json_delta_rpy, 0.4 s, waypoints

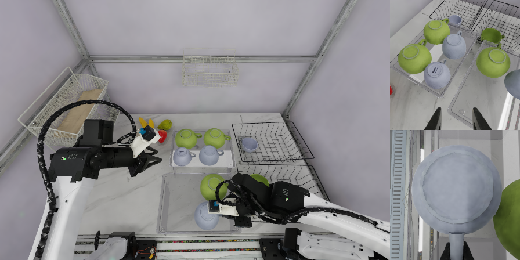R 93 -53 159, 2 48 -88, 100 1 3, 11. L 232 180 320, 38 -71 -60, -88 -47 0, 30. Camera -55 59 796, 64 -1 -76, -1 -100 1

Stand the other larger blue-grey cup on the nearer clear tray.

{"right": {"position": {"x": -0.8, "y": 0.7, "z": -2.5}, "rotation": {"roll": 0.0, "pitch": 0.1, "yaw": 0.2}, "grip": 0.29}, "left": {"position": {"x": -0.1, "y": 0.1, "z": 0.8}, "rotation": {"roll": -0.5, "pitch": -0.2, "yaw": 0.1}}}
